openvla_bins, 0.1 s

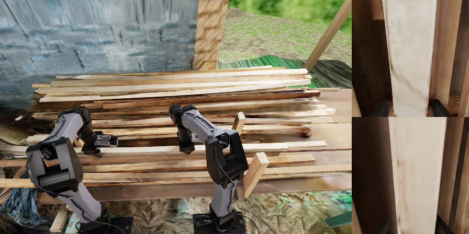R 58 150 818, 14 64 76, 4 76 -65, 51. L -360 162 806, 13 66 74, 1 75 -66, 53. Camera 807, 0 -66 -75

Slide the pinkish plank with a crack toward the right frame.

128 128 128 128 128 128 143 128 128 128 128 128 128 144
